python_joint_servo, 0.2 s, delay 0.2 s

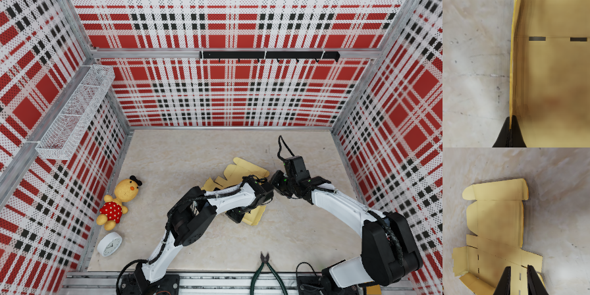R joints 21 88 54 -21 -7 54, 352 -150 110, 50 32 -81, -37 -76 -53, 18. L joints -56 128 98 -71 -19 -118, 260 23 33, 17 34 -93, 87 -49 -2, 2. Camera -96 57 911, 62 1 -78, 1 -100 0
right.servo_j([0.362, 1.533, 0.939, -0.362, -0.116, 0.938])
right.gripper.move(0.018)
left.servo_j([-0.976, 2.232, 1.707, -1.234, -0.338, -2.063])
left.gripper.move(0.002)

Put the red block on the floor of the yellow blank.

left.servo_j([-0.972, 2.227, 1.701, -1.251, -0.336, -2.059])
left.gripper.move(0.018)
